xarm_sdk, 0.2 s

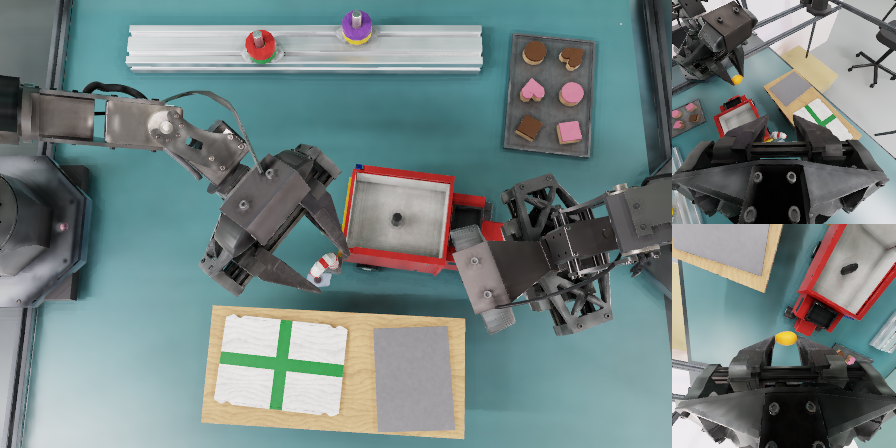R -62 -185 126, 0 15 -99, 94 33 5, 36. L -74 25 206, -49 -64 -59, -79 61 0, 41. Camera -167 -9 796, 23 4 -97, 1 -100 -4
right.set_servo_cartesian([-61.5, -185.5, 125.7, 177.3, -8.2, 109.9])
right.set_gripper_position(410)
left.set_servo_cartesian([-73.6, 24.8, 205.7, -179.7, -54.0, -128.1])
left.set_gripper_position(471)

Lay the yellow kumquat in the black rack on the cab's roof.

right.set_servo_cartesian([-36.9, -156.0, 137.1, 177.5, -13.3, 99.3])
right.set_gripper_position(284)
left.set_gripper_position(457)
